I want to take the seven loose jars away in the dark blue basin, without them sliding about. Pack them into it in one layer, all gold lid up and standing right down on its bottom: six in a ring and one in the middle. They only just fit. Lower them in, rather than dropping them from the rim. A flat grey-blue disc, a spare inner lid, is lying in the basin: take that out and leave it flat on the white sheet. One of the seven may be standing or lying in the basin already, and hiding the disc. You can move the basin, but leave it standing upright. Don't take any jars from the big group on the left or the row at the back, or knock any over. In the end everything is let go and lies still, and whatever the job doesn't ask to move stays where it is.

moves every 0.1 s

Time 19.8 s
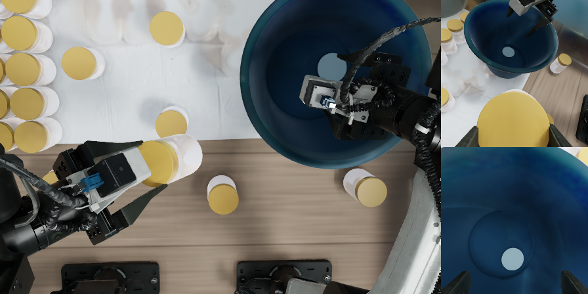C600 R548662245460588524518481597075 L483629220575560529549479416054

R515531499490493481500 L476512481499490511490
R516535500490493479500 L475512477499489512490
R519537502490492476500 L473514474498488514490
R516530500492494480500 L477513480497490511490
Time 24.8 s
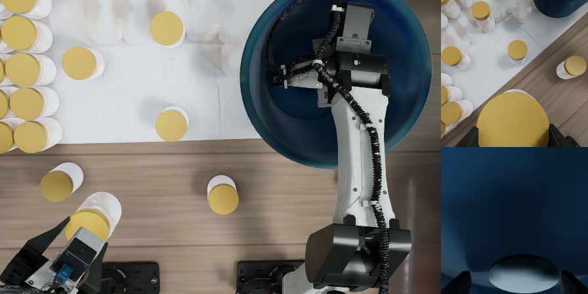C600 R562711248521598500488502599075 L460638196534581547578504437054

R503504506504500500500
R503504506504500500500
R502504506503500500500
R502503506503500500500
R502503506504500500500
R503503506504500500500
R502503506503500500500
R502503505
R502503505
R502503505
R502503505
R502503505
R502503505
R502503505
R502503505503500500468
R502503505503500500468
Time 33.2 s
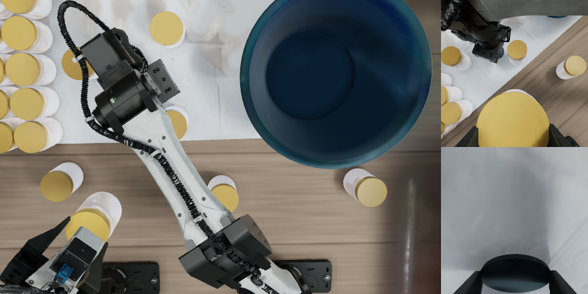C600 R473711241501600503586498551056 L461638196535581547578504437054

R492498500500501503490
R494498500
R496498501
R497498502
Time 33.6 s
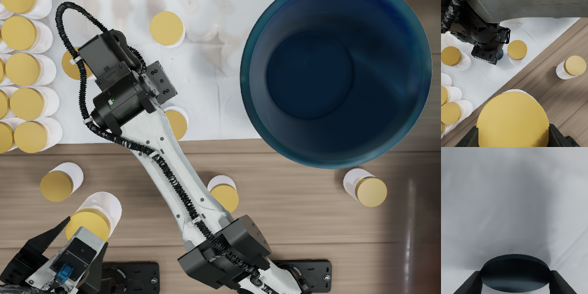C600 R472711240499600502587500550056 L461638196535581547578504437054

R499498502
R499498502
R499498502
R499498502
R499498502
R500498502
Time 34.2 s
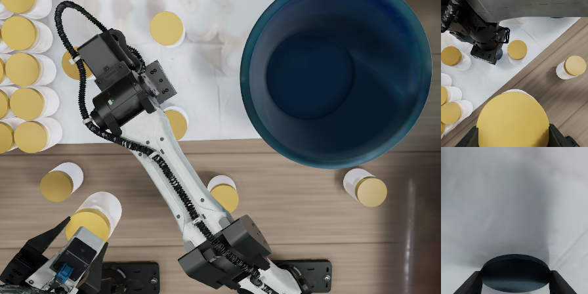C600 R472711240498600503587500550056 L461638196535581547578504437054

hold
hold
hold
R501501500500500499520
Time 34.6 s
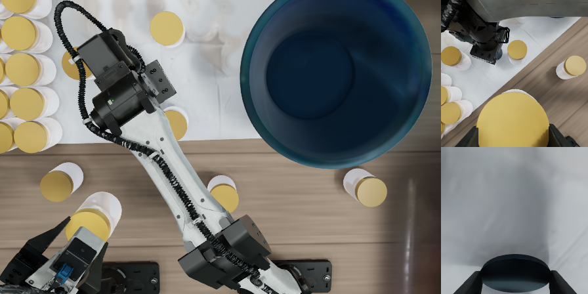C600 R472711241498600503587500550058 L461638196535581547578504437054

R501501500500500499520
R501501500500500500515
hold
hold
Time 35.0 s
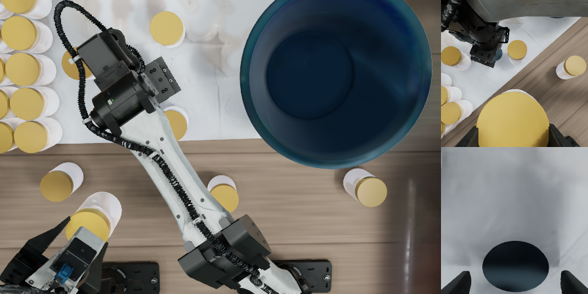C600 R471711241498600503587500550075 L461638196535581547578504437054

hold
R501492499
R500484499
R503469500501500501500
R508458498502500501500
R511465494
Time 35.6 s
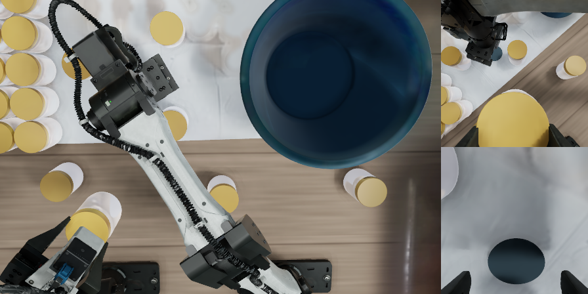C600 R471707242497600504587501550075 L461638196535581547578504437054

R514455491502500500500
R516441492505499502500
R517433493507499503500
R523433487507498503500
